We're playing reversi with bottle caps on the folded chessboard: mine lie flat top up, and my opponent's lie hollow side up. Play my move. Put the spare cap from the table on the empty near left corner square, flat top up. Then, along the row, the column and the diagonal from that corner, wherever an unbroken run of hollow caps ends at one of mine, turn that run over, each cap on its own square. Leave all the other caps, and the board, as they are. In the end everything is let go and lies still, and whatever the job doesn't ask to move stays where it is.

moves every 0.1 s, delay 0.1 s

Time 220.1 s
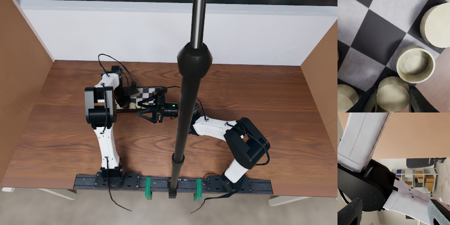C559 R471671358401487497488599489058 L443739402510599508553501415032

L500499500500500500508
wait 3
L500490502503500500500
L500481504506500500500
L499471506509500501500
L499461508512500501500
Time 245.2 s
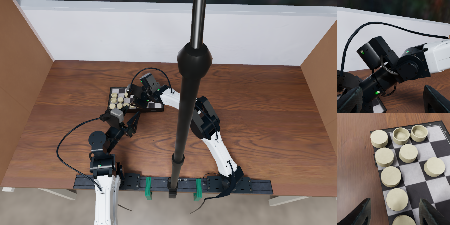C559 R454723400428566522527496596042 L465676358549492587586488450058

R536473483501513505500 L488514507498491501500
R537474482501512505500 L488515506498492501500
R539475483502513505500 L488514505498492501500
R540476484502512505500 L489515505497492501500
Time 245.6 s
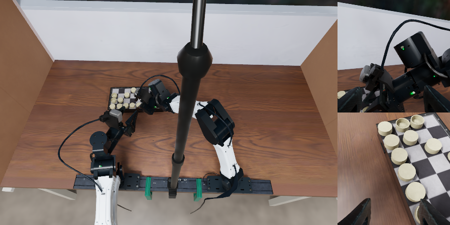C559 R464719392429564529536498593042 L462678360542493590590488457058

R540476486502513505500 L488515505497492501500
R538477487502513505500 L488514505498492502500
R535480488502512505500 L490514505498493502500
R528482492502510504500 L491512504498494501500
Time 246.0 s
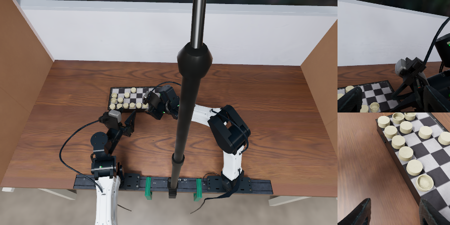C559 R475715385429561536545499589042 L459681361536495593592487464058

R524485494502509504500 L492511503498495501500
R522486495502509504500 L493511503498495501500
R521487495502509504500 L494511503498496501500
R518486497503509504500 L494511502498496501500
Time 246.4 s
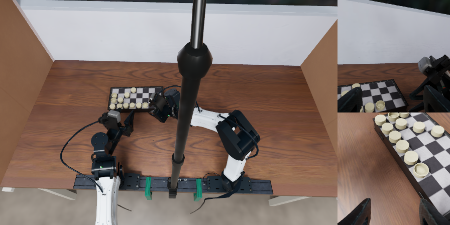C559 R480713382430559540550501586042 L457683362531496595594487469058

R517487498503508503500 L495510502498497501500
R516488498502507503500 L496509502498497501500
R515488498502507503500 L496509502498497501500
R515488498503508503500 L496510502498497501500
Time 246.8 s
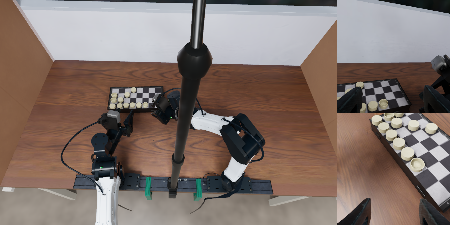C559 R483712380431558543554502584042 L456684362529496596595487471058

R514488498503508503500 L497509502498498501500
R512489499503507503500 L498508501
R509490500503505503500 L499508501
R508491500502504502500 L499507501
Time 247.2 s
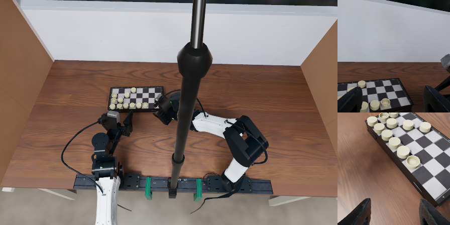C559 R486711380432557547558502581042 L455685362527497596595487473058

R507491499502503502500 L499507501
R506491499503503501500 L499505501
R506491499503503501500 L499503501
R505492500502502501500
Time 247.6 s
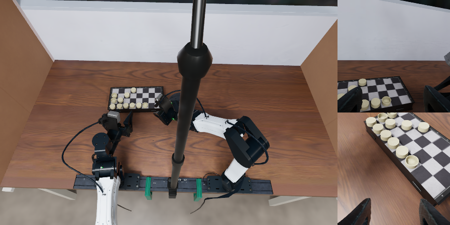C559 R487711380433556548559502581042 L455686362527498596595487473058

R503496501
R502499500
hold
hold
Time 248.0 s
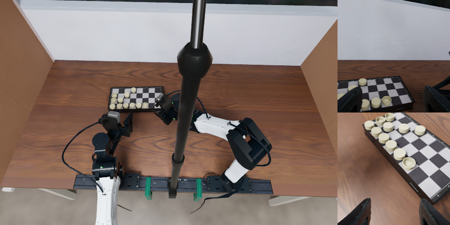C559 R487709380433555550560501580042 L455686362527498596596488473058

hold
hold
hold
hold
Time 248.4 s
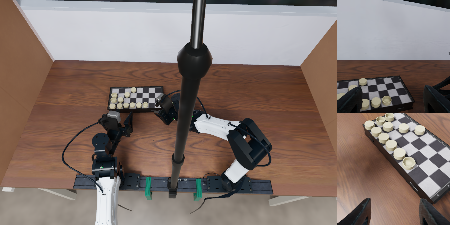C559 R487709380433555550560501580042 L455686362527498596596488473058

hold
hold
hold
hold
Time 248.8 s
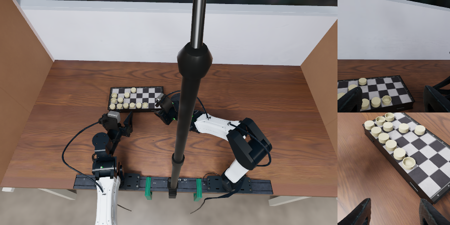C559 R487709380433555550560501580042 L455686362527499596596488473058

hold
hold
hold
hold
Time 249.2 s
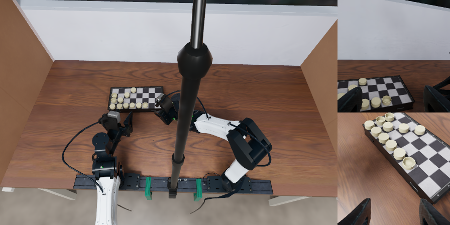C559 R487709380433555550560501580042 L455686362527499596596488473058

done
